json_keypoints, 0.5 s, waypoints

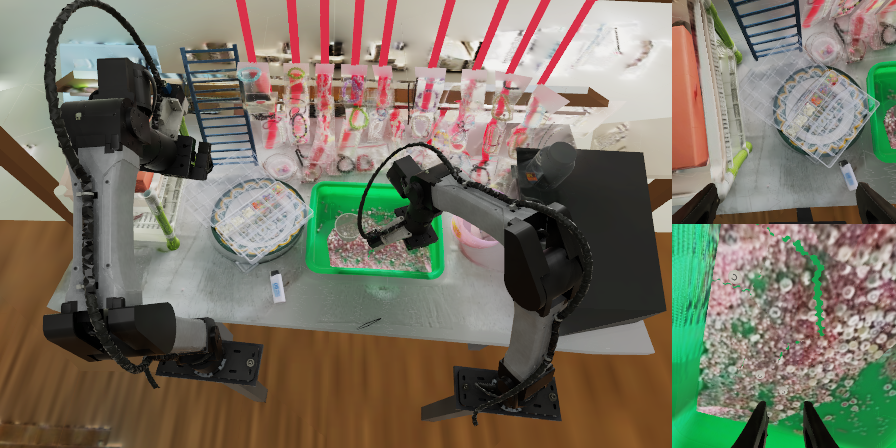R 307 -97 38, 0 1 -100, 91 42 0, 26. L 283 356 302, 46 0 -89, -2 -100 -2, 93. Camera -125 49 871, 48 3 -87, 10 -99 2
{"right": {"points": [307.5, -98.4, 157.8, 286.3, -107.1, 37.7, 328.4, -87.7, 37.8]}, "left": {"points": [227.5, 355.6, 408.5, 281.4, 299.5, 301.1, 283.9, 412.6, 302.8]}}

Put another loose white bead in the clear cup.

{"right": {"points": [309.4, -102.8, 145.1, 287.0, -113.2, 25.3, 329.8, -93.2, 24.9]}}
